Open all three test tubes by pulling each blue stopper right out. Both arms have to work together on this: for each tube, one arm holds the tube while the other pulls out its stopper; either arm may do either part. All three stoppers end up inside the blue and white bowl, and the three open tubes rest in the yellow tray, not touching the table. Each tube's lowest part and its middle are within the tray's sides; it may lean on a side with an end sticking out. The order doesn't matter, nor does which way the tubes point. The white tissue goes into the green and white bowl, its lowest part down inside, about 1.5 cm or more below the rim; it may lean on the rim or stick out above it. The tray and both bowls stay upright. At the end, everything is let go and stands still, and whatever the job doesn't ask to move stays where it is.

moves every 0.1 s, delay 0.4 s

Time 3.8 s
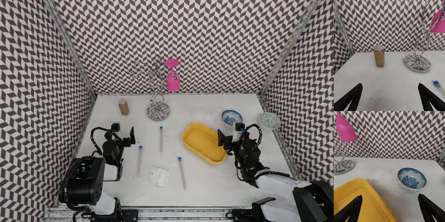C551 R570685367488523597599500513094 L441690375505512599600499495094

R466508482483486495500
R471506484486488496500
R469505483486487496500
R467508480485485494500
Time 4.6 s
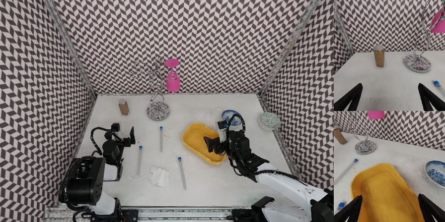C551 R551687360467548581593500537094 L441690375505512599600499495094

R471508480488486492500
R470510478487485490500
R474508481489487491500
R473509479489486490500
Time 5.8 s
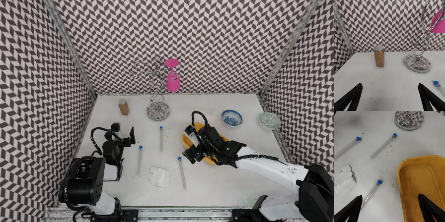C551 R522692346455577545570499571094 L441690375505512599600499495094

R478512476491486487500
R478513474490485485500
R481510479492487487500
R480512475492485486500
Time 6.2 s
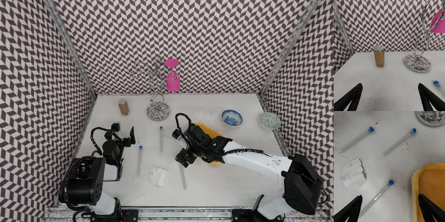C551 R512695341457584533559499581094 L441690375505512599600499495094

R481514473491484484500
R485512478493487486500
R483514474493485485500
R487514473493486483500
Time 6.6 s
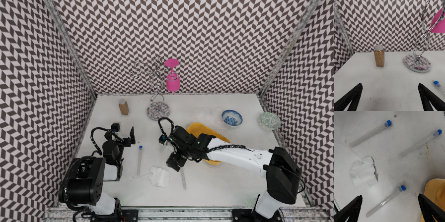C551 R503697336462590522548499588094 L441690375505512599600499495094

R487512478494487485500
R490513479495490487500
R497514481495493488500
R497513483496494489500
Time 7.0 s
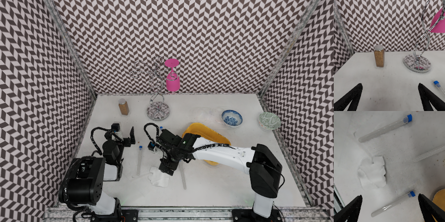C551 R494700331470595513535498593094 L441690375505512599600499495094

R497512485497495491500
R499510487497496492500
R501508489497497492500
R500507491498497493500
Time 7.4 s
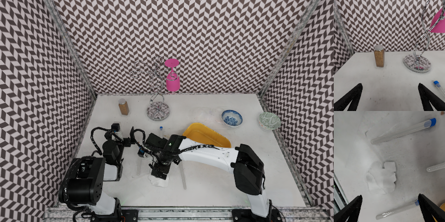C551 R487703327476597508526499596094 L441690375505512599600499495094

R500507490498497493500
R501508489498497493500
R502508490498497493500
R504507492498498493500
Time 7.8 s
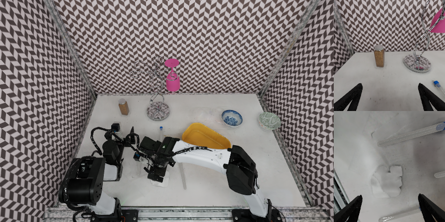C551 R484705324479598506523499597094 L441690375505512599600499495094

R506506494498498494500
R507505495498499494500
R508505495499499495500
R507505495499499495500
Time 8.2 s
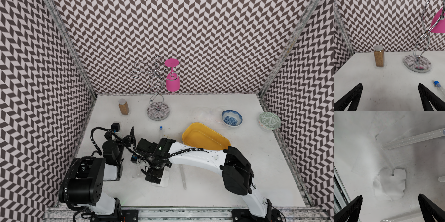C551 R481706323480598505521500598094 L441690375505512599600499495094

R507505495499499495500
R507505495498499495500
R505504496499499496500
R503501498
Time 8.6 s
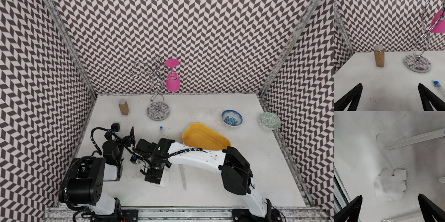C551 R481706322481598504521500598094 L441690375505512599600499495094

hold
hold
R499498501
hold
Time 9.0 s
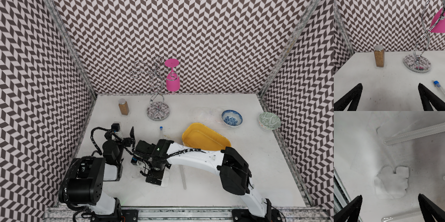C551 R483708321485599503520500598094 L441690375505512599600499495094

hold
hold
hold
R500511501
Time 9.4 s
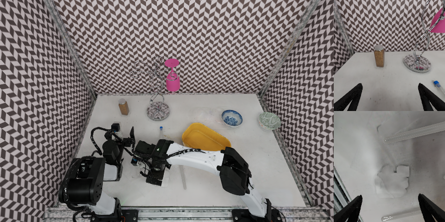C551 R483708321486599503520500598094 L441690375505512599600499495094

R501523502500501501500
R502534503
R503540504500502500500
R499533505
R497528505
R497519504500502502500
R498513504
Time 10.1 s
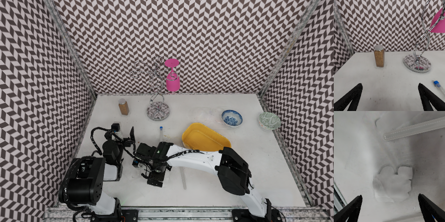C551 R484713320487599503520500598094 L441690375505512599600499495094

R500509503
R501508502
R502508501
R503508501
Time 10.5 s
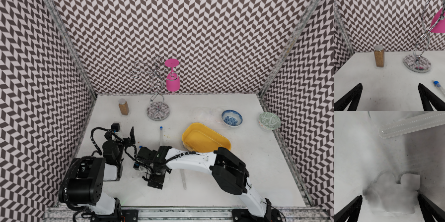C551 R484720321486599503520500598094 L441690375505512599600499495094

R503508501
R502506501
R502504501
R503505501
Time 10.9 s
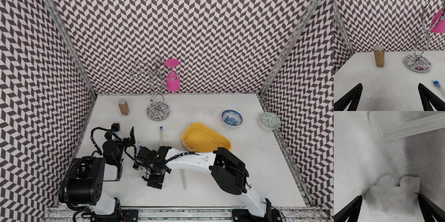C551 R483721321485599503520500598094 L441690375505512599600499495094

R503505501500501500460
R503505501500501499460
R504505499499501499460
R506505498499501498460
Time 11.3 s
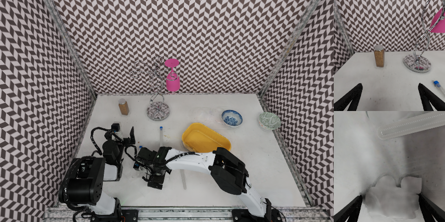C551 R483721321486599503520500598094 L441690375505512599600499495094

R509508497498500496460
R515518493496500493460
R515518492495500493463
R515519490495500492470
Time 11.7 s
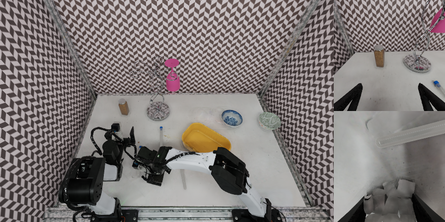C551 R481719323480598506521498598059 L441690375505512599600499495094

R515519490495500492470
R515519490495500492470
R515518490495500492490 L506502499499500500460
R515518490495500492490 L512504498497500500460
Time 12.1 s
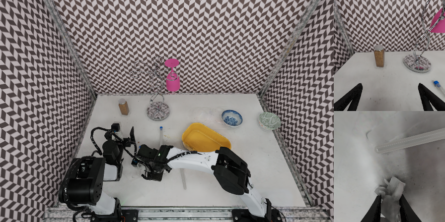C551 R480718324479597508521497598031 L441690375505512599600499495094

R515517490495500492490 L517506497494500500460
R515516490495500492490 L517507497491499500480
R523504487495500492490 L515507497488497500490
R530493483495500492490 L514508498485497500500
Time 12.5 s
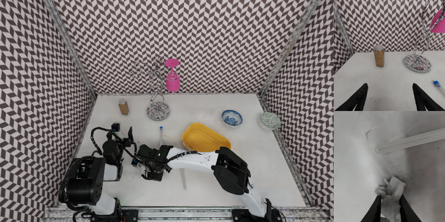C551 R480718324479597508521497598031 L442690375505512599600499495065

R541483484495502493490 L512510499485496500500
R549474486496504493490 L509513498485496501500
R549466490497506495490 L508516497485497501500
R535469495498505498490 L504512497489497501500
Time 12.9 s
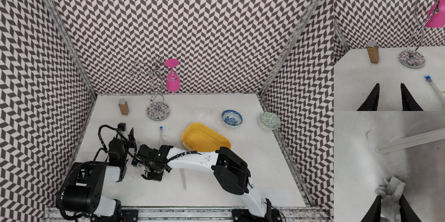C551 R480718324479597508521497598031 L449691374507519598600499493036

R533469500500508500490 L505507497490497500500
R536471503501511501490 L507504498491498500500
R541468505502514502490 L510502499491498500500
R530468506502511504490 L507500499493498500500
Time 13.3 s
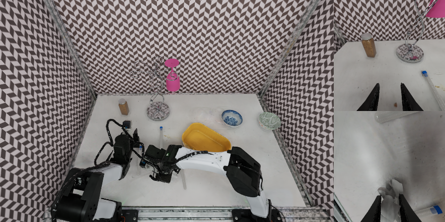C551 R492713321484599506524498597031 L453694374505532595600500495036

R528467508503512505490 L507502498492498500500
R531470509503513504490 L507503498492498500500
R539470510504515503490 L510501498491498499500
R531473509504511503490 L507500499493498499500
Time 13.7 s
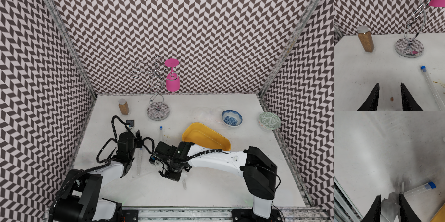C551 R503707321485599507534499594031 L456696373504540591600500496036

R531473510504511503490 L507502498492498500500
R534475511504512503490 L507504497491498500500
R541474512504515502490 L510504497490498500500
R533476509504512502490 L507503498492498500500
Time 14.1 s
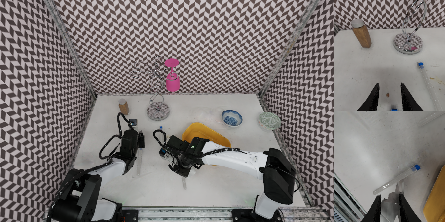C551 R512701324483598511545498589031 L458697373504548588600500496036

R532476509504511502490 L506506497491498500500
R535478510503512502490 L506509497490498501500
R542477512504514502490 L509509497489498501500
R533479509504511502490 L508507498491498501500
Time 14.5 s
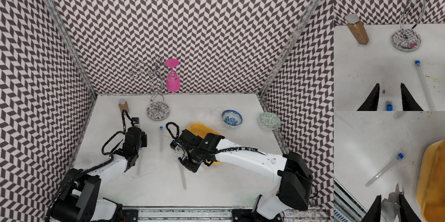C551 R522695329483597516557496582031 L461697372504553584600499497036

R532480508504511501490 L507507497491498501500
R535481509503511501490 L506508496490498501500
R542480513504514501490 L509508496489498501500
R534481509504511501490 L507506497491498501500
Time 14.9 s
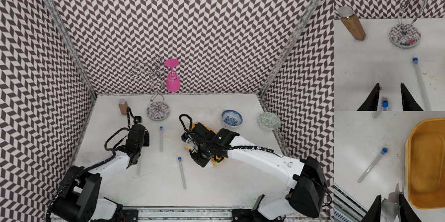C551 R532690333484596521567495574031 L464698372503560580600498497036

R533482508504510500490 L506507496490498501500
R535484509504510500490 L506508495489498501500
R541482513505512500490 L508508496489498501500
R532483509505509500490 L507507496491499501500
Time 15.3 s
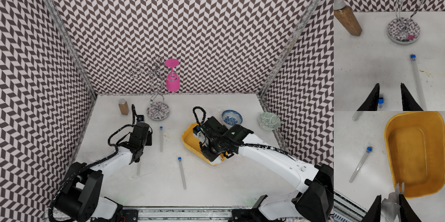C551 R543686338486596525577494564031 L467700372503566575600498498036

R531484508505508500490 L506508494490499501500
R533484511504509500490 L507508494489499501500
R540482515505511500490 L511508495488499501500
R530483511505508500490 L509507495490499500500
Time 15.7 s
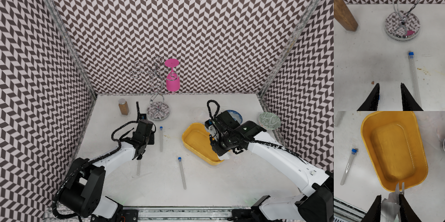C551 R554683342490595529585493552031 L470701372502572570600498499036

R527480512506507500490 L508508493490499500500
R529479515507508500490 L508509492489499501500
R537477520508511500490 L511509493488499501500
R529481515507508500490 L509508494490500500500
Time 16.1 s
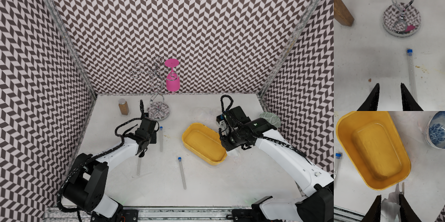C551 R565683347495595531591492541031 L472702372501577564600499500036

R526483517506507499490 L507508492489499500500
R528485520506508499490 L507509492488499501500
R535485526507510499490 L510508493488499501500
R528486521507508499490 L508508492490500501500
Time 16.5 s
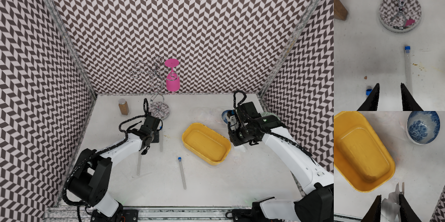C551 R575680351499594533595491529031 L475703371501582558600499501036

R526487522507508499490 L507509490489500501500
R528487525507509498490 L507509491488499501500
R535487530508511498490 L510509493487499501500
R529487524508509498490 L508508492489500501500
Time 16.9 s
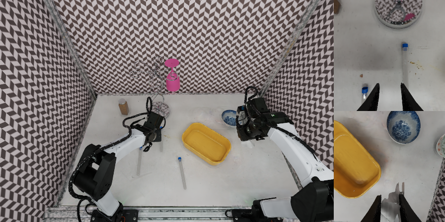C551 R586680356504594534598490517031 L478704371500586551600498502036

R528488524508509497490 L507509490488500501500
R529489527508509497490 L507509489488500501500
R536491532508512497490 L509509490487499501500
R530490526507510497490 L507508490489499501500
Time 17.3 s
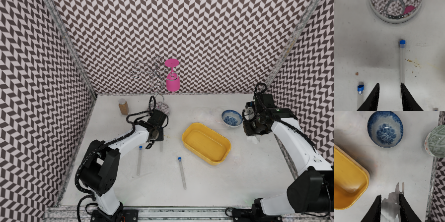C551 R595681362509594534599489506031 L480705371500590544600498502036

R528491526507511497490 L508511489489499501500
R530491528508512497490 L509514488488500502500
R537493532508514497490 L512516489488500502500
R530492526507512497490 L509513489489500502500
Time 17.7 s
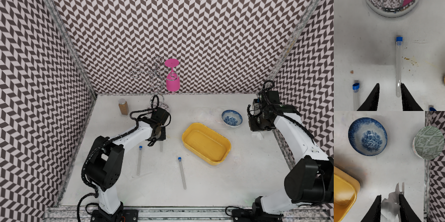C551 R604682368514593534599487496030 L483707371501593537600498503036

R529492526507512497490 L504509489492499501500
R530492528507512496490 L500505491494499501500
R537494532507515496490 L499503492495499501500
R531494525507512496490 L499503493496500502500
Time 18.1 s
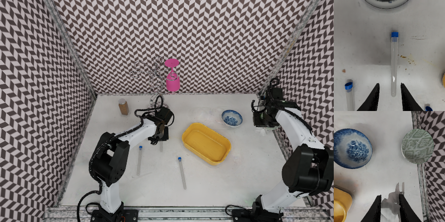C551 R613685375519592533598485484030 L486710370501595530600499503036

R531495523506512496490 L499503494496500502500
R532495525506512496490 L500503495497500501500
R536496529506513496490 L500503496
R531496523505511496490 L500502497
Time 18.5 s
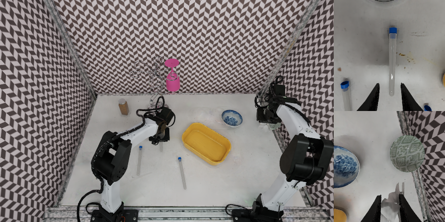C551 R622688382525592532595484473030 L487710369501596527600498503036

R525498518505508497490
R520496516505506497490
R519496516505504497490
R518496516505504497490
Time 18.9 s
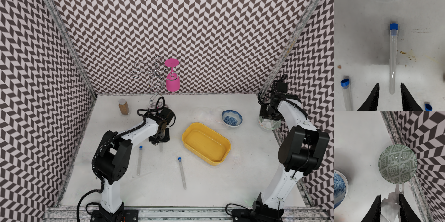C551 R631691389530591530591483462030 L487711368500597525600499504036

R516494514505503497490
R514492513505503497490
R513491512505503497490
R512491512505502497490
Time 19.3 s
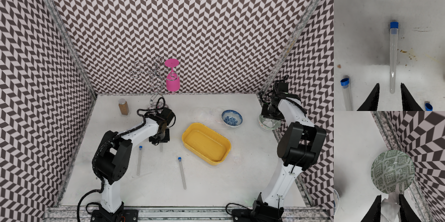C551 R636695392531591528589482458030 L487711367499597524600500504036

R512492511505502497490
R512492511505502497490
R511490510505502497490
R509488509505502497490
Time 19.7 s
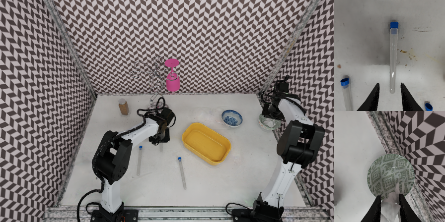C551 R639697394532591528588482457030 L487711367499597524600500504036

R507487508504502497490
R507486508504501497490
R507487507504501497490
R506488505504501497490
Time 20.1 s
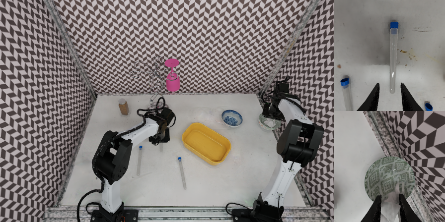C551 R640699395532590528588482456030 L487711367499597524600500504036

R505490504503501498490
R504491503503501498490
R503492503
R501495501
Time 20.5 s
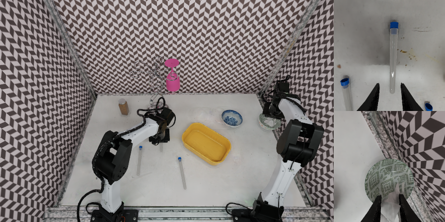C551 R641698396533590529588482455030 L487711367500597524600500504036

R500496500
R499496500
R499497500
R499497500
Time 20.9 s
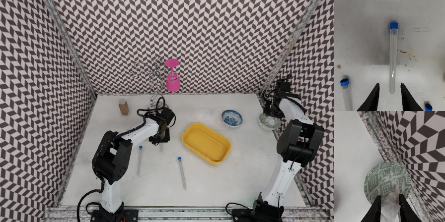C551 R642697397535589530587481454030 L487711367500597525600499504036

R499497500
R499497500
R499497499
R499497500
R499497500
R499497499
R499497500
R499498499
R499500500
R500502499
R499502499
R500502499
R499502499 L503515499500501501500
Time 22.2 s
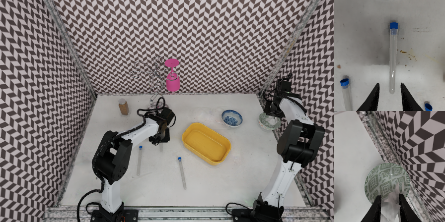C551 R642695397536588531587481454030 L487711367500597525600499504036

R500502499 L506530498500502501500
R500502499 L505530498
R500502499 L503525500
R500502499 L502514505
R505515505500499500490 L501508506503500499500
R510528511501498500490 L500506503
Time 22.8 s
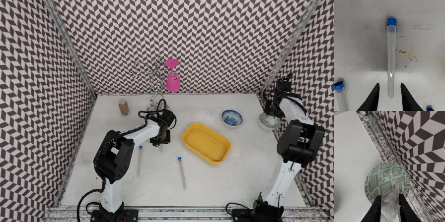C551 R642695397536588531587481454030 L488716366499597523600500502036

R514538515501497500490 L499505502
R512541513500497500490 L499504502
R507542509499497501490 L499504502
R502534505498497502490 L499505501
